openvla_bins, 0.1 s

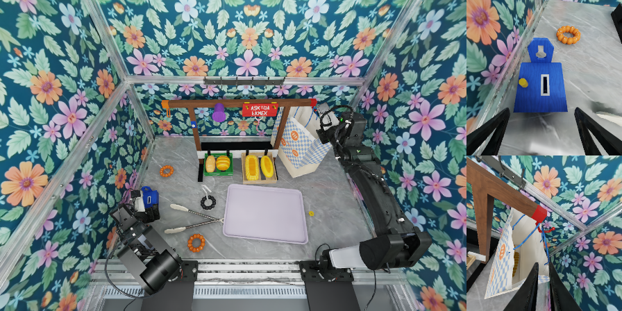R 366 -131 755, 8 -56 82, 84 -41 -36, 18. L -399 243 883, -16 -17 97, 98 -17 13, 92. Camera 901, 1 -63 -78

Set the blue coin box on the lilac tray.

128 128 128 128 128 128 48 127 127 131 128 127 128 255
